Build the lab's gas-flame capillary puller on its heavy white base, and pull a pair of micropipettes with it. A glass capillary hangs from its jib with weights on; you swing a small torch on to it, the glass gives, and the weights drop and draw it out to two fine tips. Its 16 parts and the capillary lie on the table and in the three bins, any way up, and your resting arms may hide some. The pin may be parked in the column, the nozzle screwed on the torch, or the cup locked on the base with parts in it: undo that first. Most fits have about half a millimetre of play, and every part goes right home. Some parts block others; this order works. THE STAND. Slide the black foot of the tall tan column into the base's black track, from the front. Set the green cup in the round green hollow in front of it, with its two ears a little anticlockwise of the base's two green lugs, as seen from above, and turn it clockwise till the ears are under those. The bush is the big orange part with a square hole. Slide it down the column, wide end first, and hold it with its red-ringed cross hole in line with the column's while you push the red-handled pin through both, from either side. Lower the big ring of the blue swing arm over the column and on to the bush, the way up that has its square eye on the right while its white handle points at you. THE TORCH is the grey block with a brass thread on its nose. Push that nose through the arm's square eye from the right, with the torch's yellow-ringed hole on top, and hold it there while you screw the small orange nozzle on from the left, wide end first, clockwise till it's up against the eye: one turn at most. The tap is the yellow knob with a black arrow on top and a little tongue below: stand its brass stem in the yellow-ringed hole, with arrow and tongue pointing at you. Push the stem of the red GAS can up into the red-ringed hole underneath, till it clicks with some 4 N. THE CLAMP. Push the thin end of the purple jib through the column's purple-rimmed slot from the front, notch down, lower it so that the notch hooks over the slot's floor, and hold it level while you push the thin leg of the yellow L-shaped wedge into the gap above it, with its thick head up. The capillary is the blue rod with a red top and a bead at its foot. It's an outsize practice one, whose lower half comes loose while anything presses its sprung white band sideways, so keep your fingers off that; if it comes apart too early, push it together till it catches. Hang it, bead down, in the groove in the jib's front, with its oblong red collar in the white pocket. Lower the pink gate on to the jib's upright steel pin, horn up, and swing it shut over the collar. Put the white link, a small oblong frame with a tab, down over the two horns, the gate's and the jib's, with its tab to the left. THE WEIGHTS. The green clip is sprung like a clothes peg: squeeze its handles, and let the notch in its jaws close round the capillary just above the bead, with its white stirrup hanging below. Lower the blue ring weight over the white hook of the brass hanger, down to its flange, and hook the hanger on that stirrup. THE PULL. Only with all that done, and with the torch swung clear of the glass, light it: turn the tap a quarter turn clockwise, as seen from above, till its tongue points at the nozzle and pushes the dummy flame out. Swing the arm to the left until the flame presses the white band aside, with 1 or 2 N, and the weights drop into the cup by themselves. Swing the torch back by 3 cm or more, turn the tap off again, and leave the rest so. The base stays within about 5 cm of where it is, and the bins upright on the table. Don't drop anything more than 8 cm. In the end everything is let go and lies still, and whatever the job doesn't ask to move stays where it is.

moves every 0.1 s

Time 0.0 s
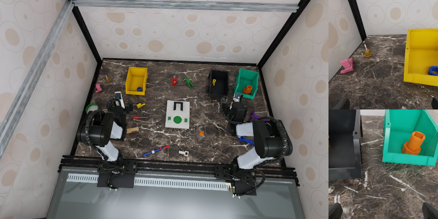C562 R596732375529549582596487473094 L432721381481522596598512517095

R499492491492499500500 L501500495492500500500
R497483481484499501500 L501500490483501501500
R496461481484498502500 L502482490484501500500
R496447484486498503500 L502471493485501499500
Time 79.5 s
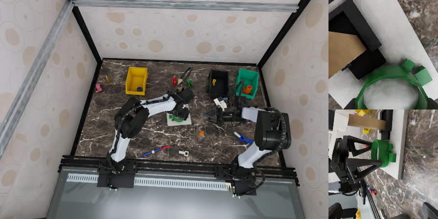C562 R552726352409539515541591510094 L518738361515597520589496454074

L496487497
L499486498
L499486498
L499486498
L499486498
L499486498
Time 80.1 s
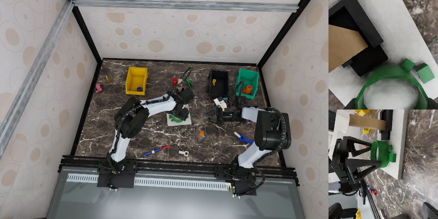C562 R552726352409539515541591510094 L517738360513597519589497454074

L499487499
L501488501
L501489501
L501491501
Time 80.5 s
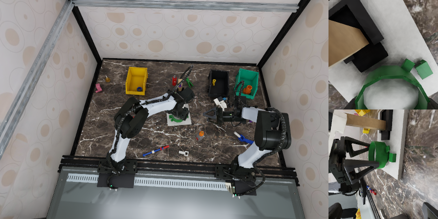C562 R552726352409539515541591510094 L517736360513598518589497454074

L501493501
L503496502
L504499503
L504500503
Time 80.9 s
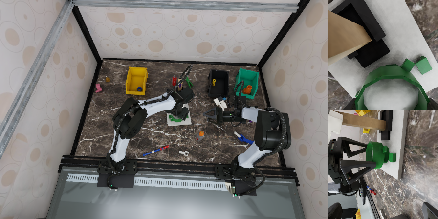C562 R552726352409539515541591510094 L516735359512598518589497454074

L504500503
L504500503
L503500502
L502500501
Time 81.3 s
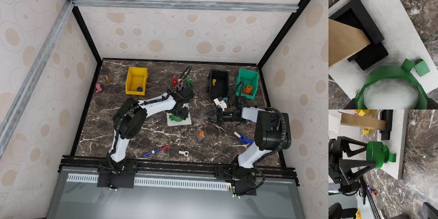C562 R552726352409539515541591510094 L517734360514597519589497454074

hold
hold
hold
L501504500
L502506501500500500490
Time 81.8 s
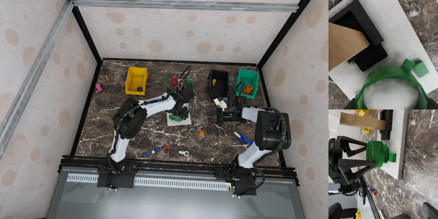C562 R552726352409539515541591510094 L517734360514597520589496454074

L502507501
L500510500
L499514499
L498514498
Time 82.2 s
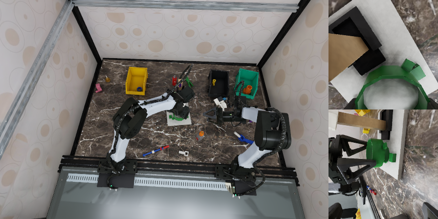C562 R552726352409539515541591510094 L519734362516596521589495454074

L496514497498500502490
L495515495497500503490
L494515495497500503490
L494515494497500504490
L494516494497500504490
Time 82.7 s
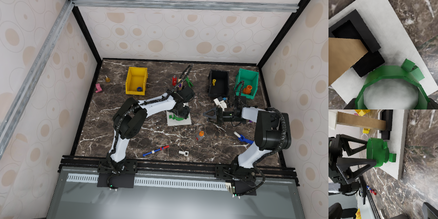C562 R552726352409539515541591510094 L519734362517596522589495454074

L494515495497500503490
L495513496498500503490
L497510497
L499504499
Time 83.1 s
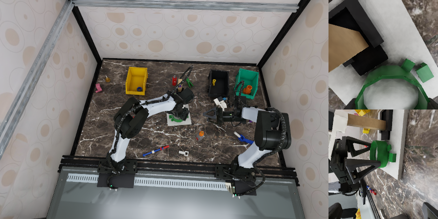C562 R552726352409539515541591510094 L517737360514597519589496454074

hold
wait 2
L501499499
L502499498500501500490
L502499498
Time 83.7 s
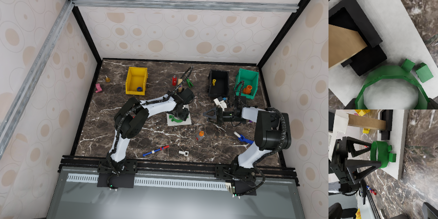C562 R552726352409539515541591510094 L518738360514597520588497454074

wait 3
L500500501
L501502501
L500503501
L500504501
L499503502
L498503502
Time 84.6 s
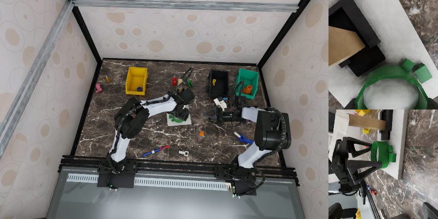C562 R552726352409539515541591510094 L518738360514597520588497453074

L497503502
L497504502
L497504502
L497504502
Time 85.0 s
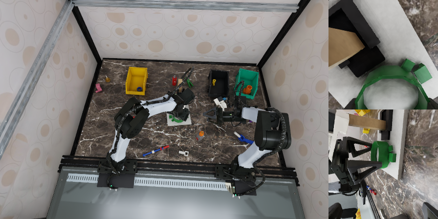C562 R552726352409539515541591510094 L518738360514597520588497453074

L497504502
L497504503
L498504501
L498504500
L499504499
L500504499
L499503499
L498504500
L498504500
L498504500
L498504500
L498504500
L499503499
L499504499
L498499498
L496495497498499501490
L496490497
L496486497499499500490
L497486498
L497486498
L497486498
L497486498
L497486498
L497486498
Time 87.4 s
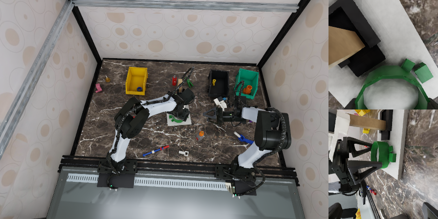C562 R552726352409539515541591510094 L518738360513597519588497453074

L498486499
L500487501
L501489502
L501492502
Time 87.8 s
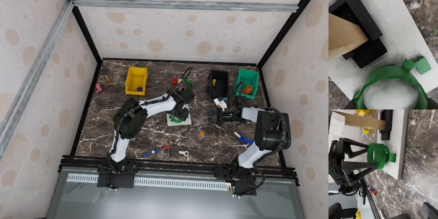C562 R552726352409539515541591510094 L516735359513598518588497453074

L503496503
L504499504
L504499503
L504500503
L504500503
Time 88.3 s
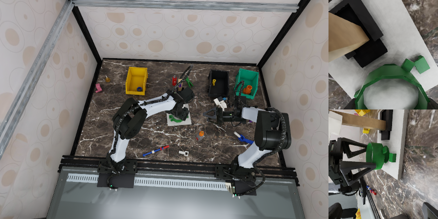C562 R552726352409539515541591510094 L517735359513597518588497453074

L503500503
L502500502
hold
hold
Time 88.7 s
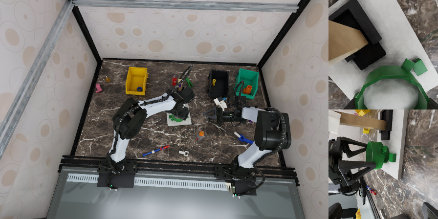C562 R552726352409539515541591510094 L517734360514597519588496453074

hold
L500504501
L501507502
L501507502
L500511501
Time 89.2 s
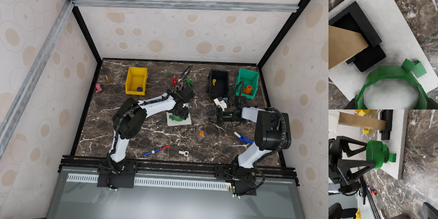C562 R552726352409539515541591510094 L518734361515597520588496454074

L499514500
L498514499
L497515497
L496515496498501503490
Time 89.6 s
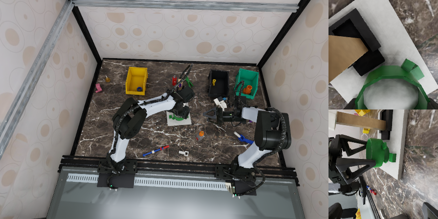C562 R552726352409539515541591510094 L519734362517596522588495454074

L495516495497501503490
L495516495497501504490
L494516494497501504490
L494516494497500504490
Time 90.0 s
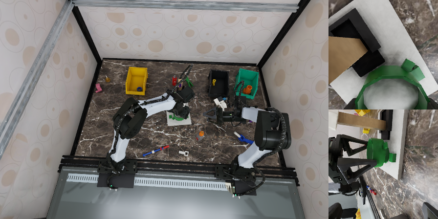C562 R552726352409539515541591510094 L518735361516596521588495454074

L495513495498500503490
L497508497
L499502499
hold
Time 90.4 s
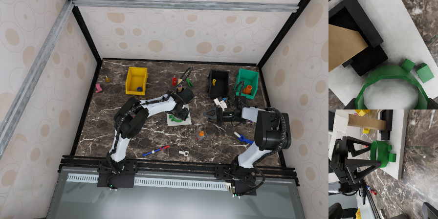C562 R552726352409539515541591510094 L517738360514597519589496454074

hold
L501501499
L502502498500501500490
L501503498
L500503499
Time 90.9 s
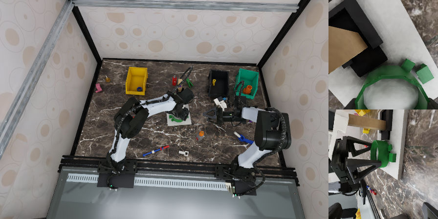C562 R552726352409539515541591510094 L517738361515597520589496454074

L499503500
L498502501
L498502501
L498502501
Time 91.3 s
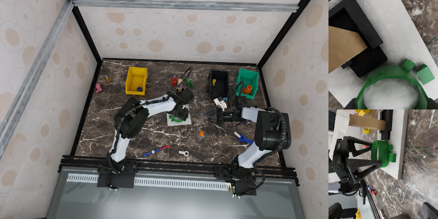C562 R552726352409539515541591510094 L518738361515597520588496454074

L498503501
L498502501
L498503502
L497503502
L498503501
L499503499
L499503498
L500503498
L500503498
L499503498
L499503498
L499503498
L499503498
L499503499
L499503499
L499503499
L499504498501500503490
L499505498503500505490
L499505499502501504490
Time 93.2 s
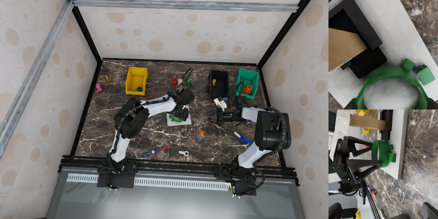C562 R552726352409539515541591510094 L518738361514597521588498453074

L500505498501502503490
L500502500501508501490
L501501501501514501490
L501501501501518501490
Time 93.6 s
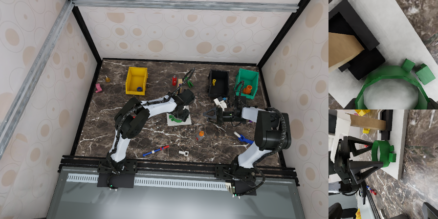C562 R552726352409539515541591510094 L518739361514597522585500447074

L502501499500520500490
L502500499500522500490
L501501498500522500490
L501501498500523500490
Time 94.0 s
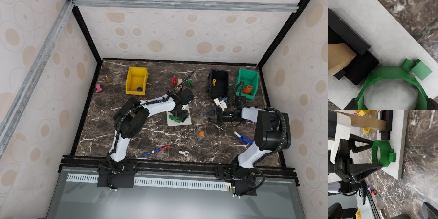C562 R552726352409539515541591510094 L518739360517597519575500433074

L501501498500523500490
L501501498500523500490
L501500498500523500490
L500500499500520500490
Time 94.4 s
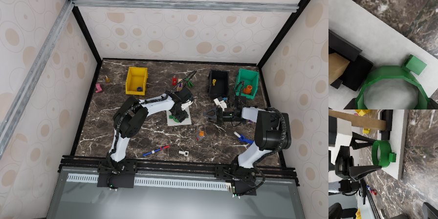C562 R552726352409539515541591510094 L518739360520597516561500421074

L500501499500518500490
L500501500500513500490
L500500500500509500490
L500500500501508500490
L499500500501508500490
L503496499500504498490
L507491497500500497490
L507491497500501497490
L506491498500501497490
L505491499500501497490
L505491500501501497490
L503493500500501498490
L501496501
L499498501500500499490
L499500501500500500490
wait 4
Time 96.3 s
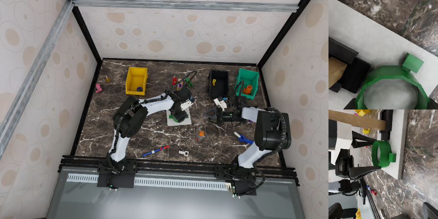C562 R552726352409539515541591510094 L518739360521597514556500417074

R506501505502503497460 L500500500500500500521
R511502509503506493460 L500500500500500500521
R516502513505509490466 L500500500500500500519
R519503514505511488486
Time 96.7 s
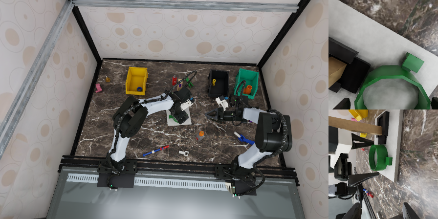C562 R554726354412543521546588511045 L518739360521597514556500417093

R520503514505511488492 L495486495499502500500
R522503515505512487500 L489473490498504501500
R522502515506512487500 L484460486498506502500
R518502512505510490500 L487459489499505501500
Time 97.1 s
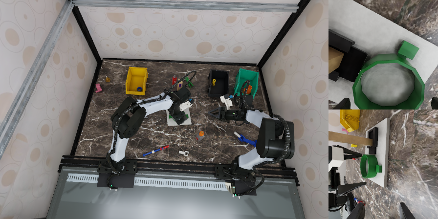C562 R559725357420551531556582510041 L515736357519598511553499415093

R521501514506512488500 L485462490500508498500
R526501517507514486500 L483470489499511496500
R532498520509517483500 L478474487499514495500
R535496524511519482500 L476477483498516495500
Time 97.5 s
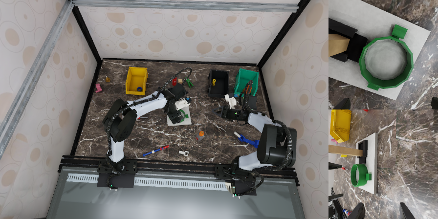C562 R565725360431558543567574508041 L509728354522597509545497411093

R535497524511519482500 L472476479498519494500
R534497523511518483500 L469475477499522492500
R530497520509515485500 L472477479499520493500
R529495520510515486500 L470483487502519490500
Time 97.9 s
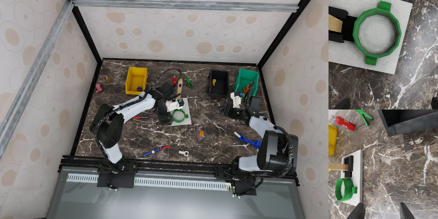C562 R573724364446563556578563503041 L499723350529596503529494405093

R529494521510515485500 L467490495504518487500
R527494519510514487500 L467496498505516487500
R527492520510514487500 L469497504507515486500
R526491520511514487500 L474498507509515484500
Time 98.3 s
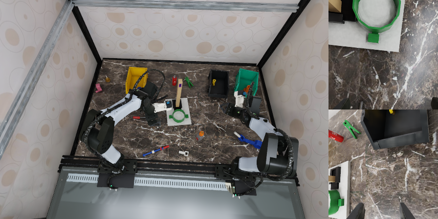C562 R579724367460565564585553498041 L485725350538593501519494402093

R527489520511514487500 L471501508509514483500
R522489517510512489500 L481497506507512487500
R523488517511512489500 L482497505508512487500
R523488518511512489500 L481497504508513486500
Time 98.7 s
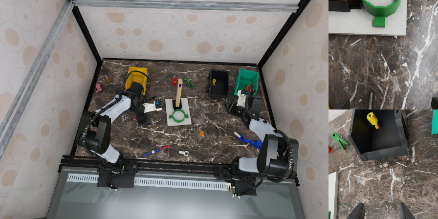C562 R584724370473566571589545492041 L475728352547588503511497401093

R524487519512513488500 L470503503507511485500
R520486517511511490500 L477500502506509488500
R521486517511512490500 L480502501505511487500
R523485518512512489500 L478505500504512486500
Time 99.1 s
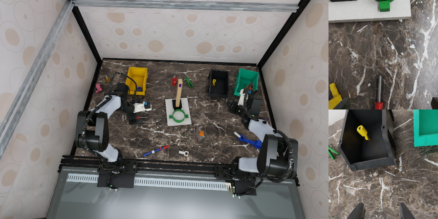C562 R589723372485564576592537487041 L464730355555583505506502400093

R525484519513514488500 L470509500502511485500
R520486517511511490500 L479504498502509488500
R524486518512513488500 L484500500502507488500
R529485520514516485500 L483497506502504489500
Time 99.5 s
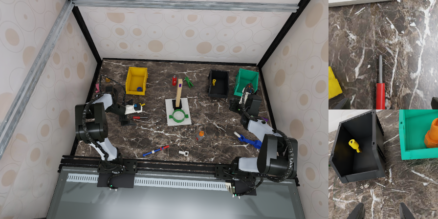C562 R594722375498560580594529481041 L454735356562578503501503400093

R534484522515519483500 L476500510500501488500
R537482523517520481500 L471503510498499489500
R539478524518521480500 L484498504499500490500
R539475523519521480500 L497493500499501492500
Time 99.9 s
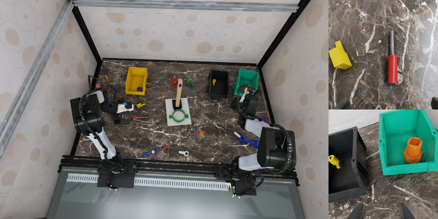C562 R602722380519552583594516469041 L443739360566575505504503400093

R539473522519521480500 L507489497499502493500
R539471520520521480500 L508489497498501494500
R537472520520520480500 L508489498498501494500
R534472521519519481500 L508489498498500494500
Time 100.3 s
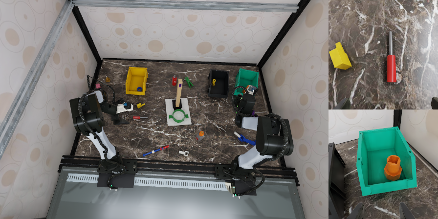C562 R611723384540541582590502456041 L443738360567574505503504400093

R529477522517515486500 L507491498498500495500
R524477523515511490500 L505495497498500496500
R520478521514508494500 L503497498
R517480518513506496500
